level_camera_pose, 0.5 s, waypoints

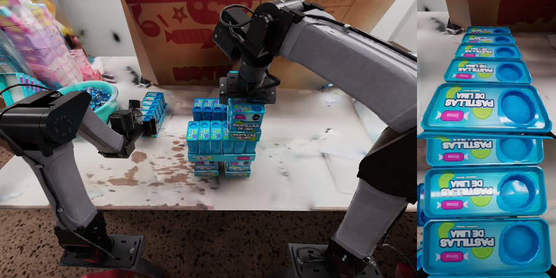R 93 297 414, 4 87 49, 100 -1 -8, 91. L -286 504 575, 7 33 94, 100 -1 -8, 81. Camera 564, -2 74 67, 100 3 0
R523574354504587549600499492091 L429626394507533594600499492081

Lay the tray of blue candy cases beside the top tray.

R523557356498578562600496508092 L429616394508534594600500492062
